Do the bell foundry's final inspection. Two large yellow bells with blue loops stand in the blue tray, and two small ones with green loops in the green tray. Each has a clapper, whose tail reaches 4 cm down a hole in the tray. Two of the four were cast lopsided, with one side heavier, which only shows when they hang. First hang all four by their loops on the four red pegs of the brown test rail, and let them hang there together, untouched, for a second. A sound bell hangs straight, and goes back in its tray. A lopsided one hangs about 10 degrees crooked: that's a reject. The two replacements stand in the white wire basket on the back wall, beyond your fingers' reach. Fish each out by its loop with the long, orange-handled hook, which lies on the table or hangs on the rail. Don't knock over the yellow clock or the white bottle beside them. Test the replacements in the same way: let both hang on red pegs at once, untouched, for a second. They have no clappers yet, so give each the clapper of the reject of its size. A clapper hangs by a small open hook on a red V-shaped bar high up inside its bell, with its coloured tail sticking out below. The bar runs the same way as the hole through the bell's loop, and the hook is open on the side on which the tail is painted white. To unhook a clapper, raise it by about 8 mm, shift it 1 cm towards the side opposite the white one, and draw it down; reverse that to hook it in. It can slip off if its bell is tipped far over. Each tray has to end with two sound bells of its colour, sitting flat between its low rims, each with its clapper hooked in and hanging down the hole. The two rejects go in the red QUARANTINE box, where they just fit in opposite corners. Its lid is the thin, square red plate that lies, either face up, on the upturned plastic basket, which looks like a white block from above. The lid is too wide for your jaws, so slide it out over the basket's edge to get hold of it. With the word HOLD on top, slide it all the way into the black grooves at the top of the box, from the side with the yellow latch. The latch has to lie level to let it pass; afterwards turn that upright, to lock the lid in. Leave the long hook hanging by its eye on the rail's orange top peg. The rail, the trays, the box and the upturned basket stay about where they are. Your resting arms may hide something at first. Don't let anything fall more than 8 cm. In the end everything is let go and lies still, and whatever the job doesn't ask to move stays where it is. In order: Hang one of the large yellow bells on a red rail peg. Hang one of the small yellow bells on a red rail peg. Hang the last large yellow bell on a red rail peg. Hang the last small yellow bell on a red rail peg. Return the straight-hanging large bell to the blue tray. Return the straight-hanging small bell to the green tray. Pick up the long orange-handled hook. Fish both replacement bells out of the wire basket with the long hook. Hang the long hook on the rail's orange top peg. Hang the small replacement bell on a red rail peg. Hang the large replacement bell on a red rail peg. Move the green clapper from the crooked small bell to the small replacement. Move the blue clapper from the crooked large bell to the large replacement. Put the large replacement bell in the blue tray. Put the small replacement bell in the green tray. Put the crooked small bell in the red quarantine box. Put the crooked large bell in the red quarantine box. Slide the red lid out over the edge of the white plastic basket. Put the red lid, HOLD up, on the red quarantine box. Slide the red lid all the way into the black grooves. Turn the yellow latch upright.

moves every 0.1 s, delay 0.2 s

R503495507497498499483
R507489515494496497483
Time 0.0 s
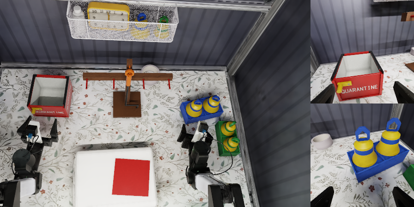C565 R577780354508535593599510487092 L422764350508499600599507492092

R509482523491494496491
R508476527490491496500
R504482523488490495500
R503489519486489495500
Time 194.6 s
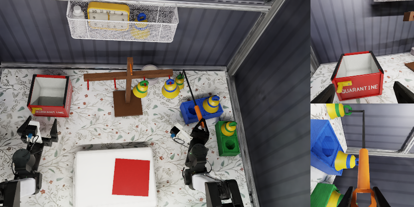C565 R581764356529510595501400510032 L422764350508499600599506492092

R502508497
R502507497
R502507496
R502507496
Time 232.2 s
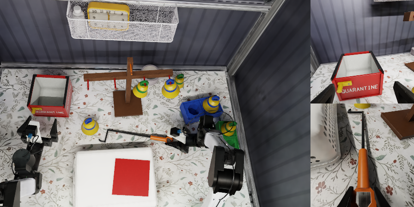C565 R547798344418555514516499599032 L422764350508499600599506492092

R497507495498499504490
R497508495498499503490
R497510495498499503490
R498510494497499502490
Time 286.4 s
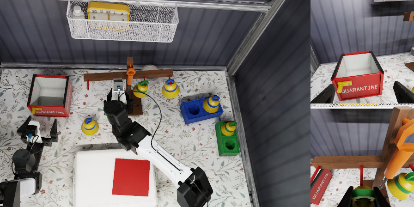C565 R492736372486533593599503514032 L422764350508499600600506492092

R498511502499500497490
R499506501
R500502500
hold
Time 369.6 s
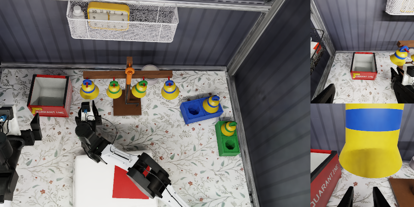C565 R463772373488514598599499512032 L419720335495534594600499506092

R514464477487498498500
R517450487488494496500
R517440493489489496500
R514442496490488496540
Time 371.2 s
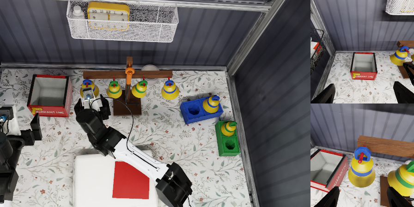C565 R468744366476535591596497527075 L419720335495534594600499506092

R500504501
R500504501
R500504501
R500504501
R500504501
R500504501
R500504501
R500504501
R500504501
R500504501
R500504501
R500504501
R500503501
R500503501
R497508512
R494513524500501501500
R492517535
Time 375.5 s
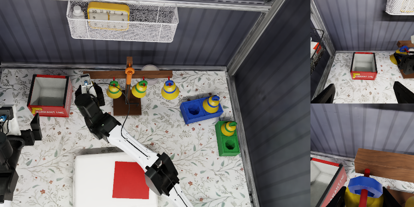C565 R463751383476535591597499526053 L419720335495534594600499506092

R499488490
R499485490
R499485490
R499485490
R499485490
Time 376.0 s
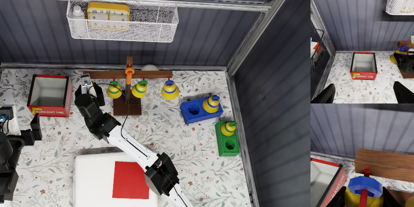C565 R463751383476534591597499526053 L419720335495534594600499506092

R499485490
R499485490
R499485491
R499485493
R498485497501499503490
R498486499502499504490
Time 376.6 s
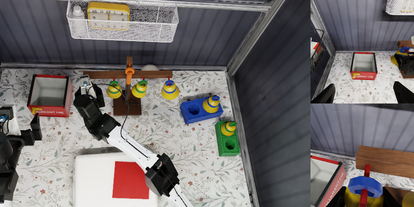C565 R463751381478537590597496525053 L419720335495534594600499506092

R498486501503499504490
R498487502503499504490
R500488503503500504490
R501490504503500503490
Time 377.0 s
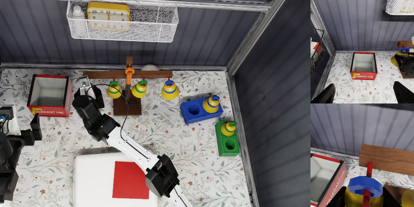C565 R462750379477538590596496527053 L419720335495534594600499506092

R502492504503501503490
R503494504502501502490
R503498504
R503501503
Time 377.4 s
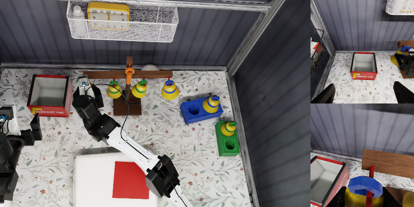C565 R462747379475535590596499527053 L419720335495534594600499506092

R502501502
R502501502
R501501501
R501501501
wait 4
R505500502
R509500503
R508500499
R504499493
R499499489
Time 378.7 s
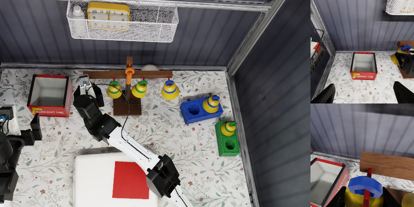C565 R464747381476534591597499526053 L419720335495534594600499506092

R498499487
R497499486
R497499485
R497499485
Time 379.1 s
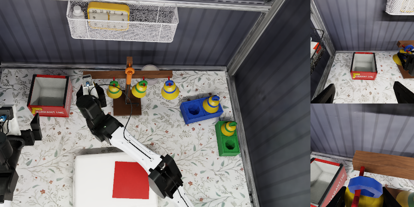C565 R465747379476534591597499526053 L419720335495534594600499506092

R498498485
R498498485
R498498486
R498499486
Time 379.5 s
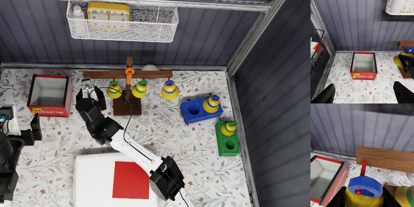C565 R465747376476535591596498527053 L419720335495534594600499506092

R498501486
R499499473
R499498461
R509501456
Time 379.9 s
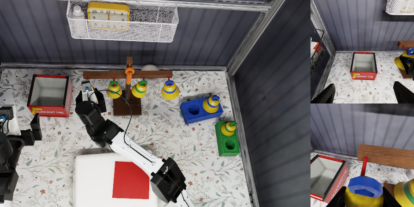C565 R465746373475534591596499526053 L419720335495534594600499506092

R518502458
R527506466
R533508473500503500490
R535510477500503500490
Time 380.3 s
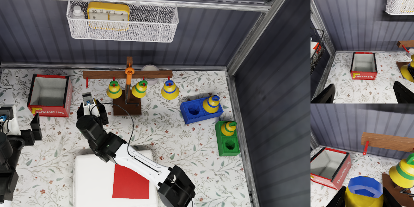C565 R470746359474535590596498528053 L419720335495534594600499506092

R537512478500503500490
R527510484
R528509486
R531510487
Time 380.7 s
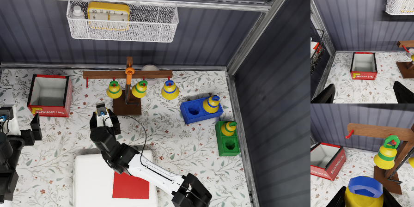C565 R482748352475534591596499527053 L419720335495534594600499506092

R540515484499502498490
R529513488
R528511492
R531513494499500498490
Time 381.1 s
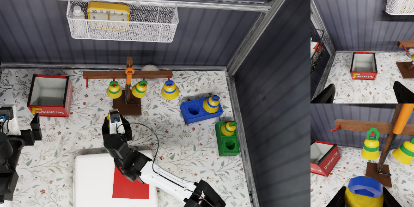C565 R494748348478533592597500524053 L419720335495534594600499506092

R539517492498500497490
R529515495497499497490
R526513498498498497490
R527514501497497497490
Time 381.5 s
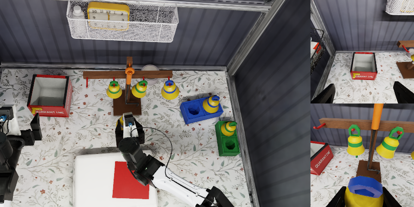C565 R506749347481532593598501520053 L419720335495534594600499506092

R535518500497497496490
R526516500496497496490
R524514501497496497490
R525515501497496497490
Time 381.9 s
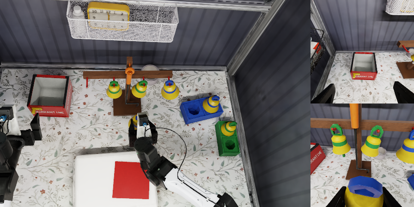C565 R519750349483531594598501517053 L419720335495534594600499506092

R533519502496496496490
R525518501496496496490
R522515501496495497490
R523516501496495497490
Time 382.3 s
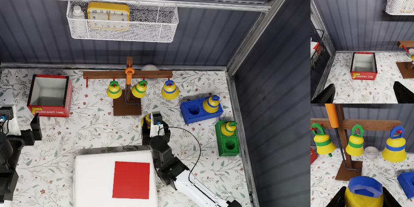C565 R531750351485531594599501515053 L419720335495534594600499506092

R531518502496495497490
R523517501496496497490
R521517501496494497490
R521517502496494498490
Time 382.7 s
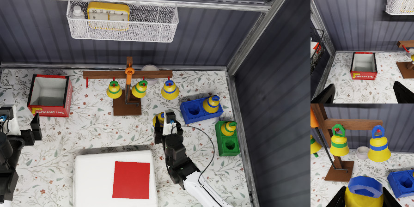C565 R543751353488531594599500513053 L419720335495534594600499506092

R530518503496494498490
R521517502496495498490
R518516504496494498490
R518517508496493499490
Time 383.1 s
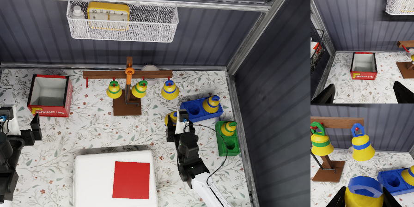C565 R555752355489531594599500511053 L419720335495534594600499506092

R526519512496494499490
R519521510495494499490
R512523515495493499490
R510522521496492499490
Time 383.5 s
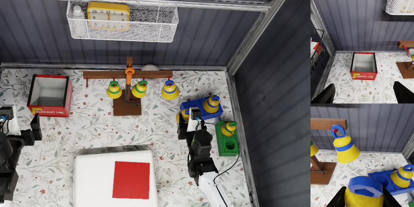C565 R566753358491531595600499510053 L419720335495534594600499506092

R518521529496494500490
R514514524498495500490
R509510527499494500490
R505509529500493500490
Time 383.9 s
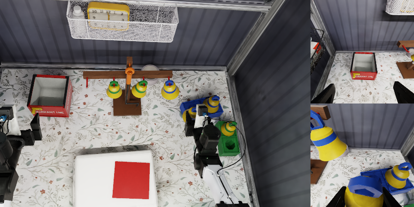C565 R574759364491534594599499510053 L419720335495534594600499506092

R506512532499494500490
R507515528498495500490
R502514520497495500490
R500513517498495500490
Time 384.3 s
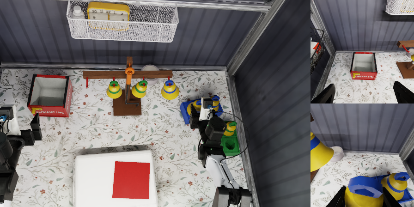C565 R578759373489532594599499512053 L419720335495534594600499506092

R500513515498496500490
R500515514497496500490
R499516513496496501490
R498515512497496501490
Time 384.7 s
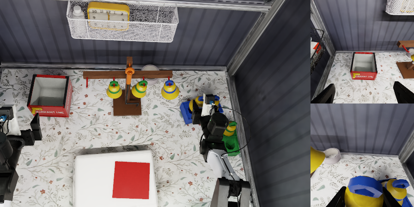C565 R579760377489532594599498512053 L419720335495534594600499506092

R498515512497496501490
R499516511496496501490
R498516511496496501490
R497515508496496500490
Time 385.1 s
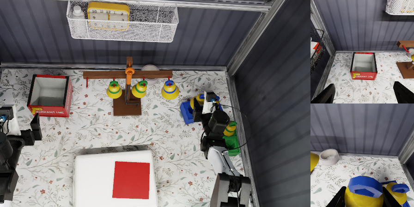C565 R581760380489531594599499512053 L419720335495534594600499506092

R495516505496496500490
R494517504496496501490
R494516504496496501490
R494517504496496501490
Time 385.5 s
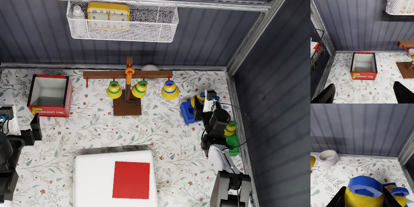C565 R581760381489531594599498512053 L419720335495534594600499506092

R495517503495496501490
R495515502496497501490
R497508501497498500490
R498503500
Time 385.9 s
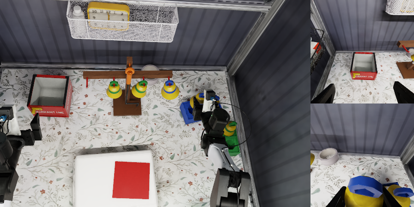C565 R580763382487533593599499515053 L419720335495534594600499506092

R499502500
R499503499
R500504499
R500503499
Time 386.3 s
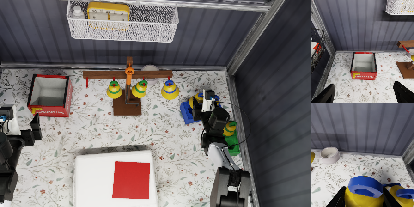C565 R580763382486533593599499516053 L419720335495534594600499506092

hold
hold
hold
hold
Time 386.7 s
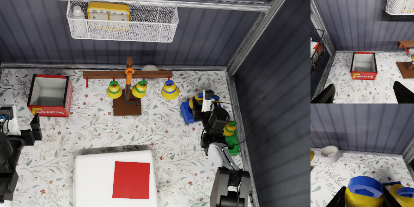C565 R580764382486534593599499516053 L419720335495534594600499506092

hold
hold
R498508500
R496515501500501499490
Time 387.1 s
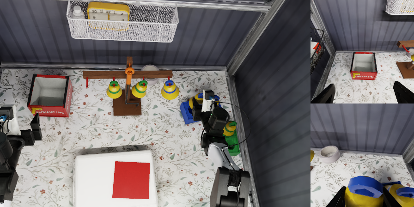C565 R580764382486534593599499516053 L419720335495534594600499506092

R497523501
R497527499
R498521498
R499517498
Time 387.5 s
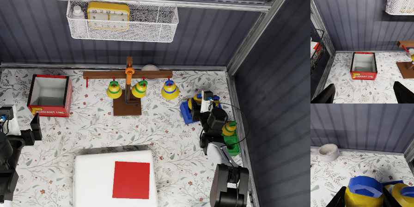C565 R579770382486536592599499516053 L419720335495534594600499506092

R499511499503501499490
R498511499503501499490
R498510498
R498509498
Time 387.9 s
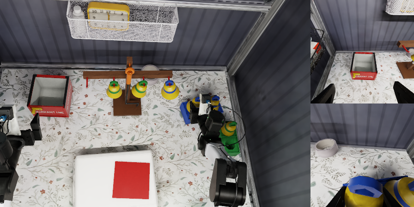C565 R580775382486536592599499515053 L419720335495534594600499506092

R498508498
R498510498
R498510497
R498510497
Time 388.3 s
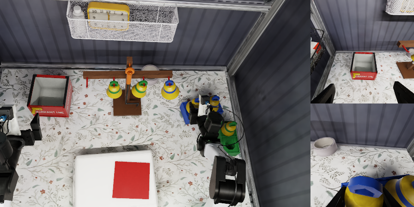C565 R580777382486535592599499515053 L419720335495534594600499506092

R498509497
R498507497
R497506496
R498506496
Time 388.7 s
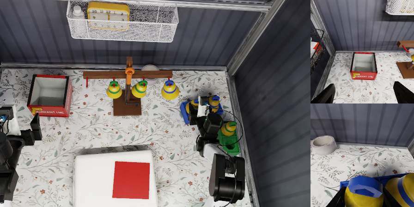C565 R580779382486535593599498515053 L419720335495534594600499506092

R498506496
R498506496
R498506497
R498505497
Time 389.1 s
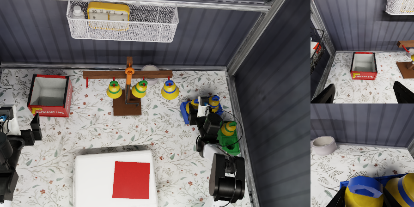C565 R580779382486534593599498515053 L419720335495534594600499506092

R498504498
R498504498
R499503499
hold
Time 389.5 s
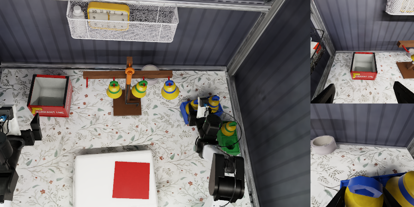C565 R579780382487534593599498515053 L419720335495534594600499506092

hold
R499502499
hold
hold
R499502499
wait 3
R500501499500500500522
R500501499499500500522
R500501500499500500520
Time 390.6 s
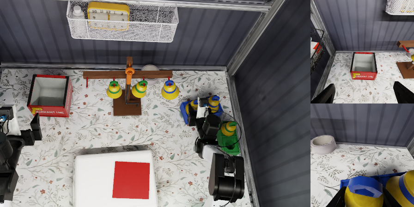C565 R579780382487534593599498514053 L419720335495534594600499506092

hold
hold
hold
R504495489
R506490478
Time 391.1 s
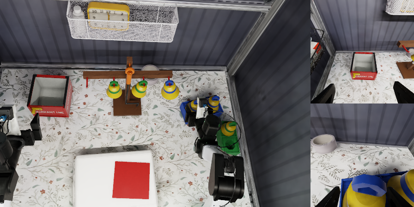C565 R579781381487535593599498515073 L419720335495534594600499506092

R507484464
R507475459
R505475469504499500500
R489476478503499500500
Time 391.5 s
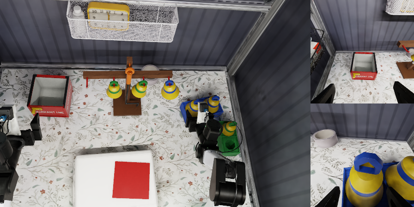C565 R581780372488537592599498514073 L419720335495534594600499506092

R474480484502500500500
R468481484
R464480490501503501500
R469482495500506502500
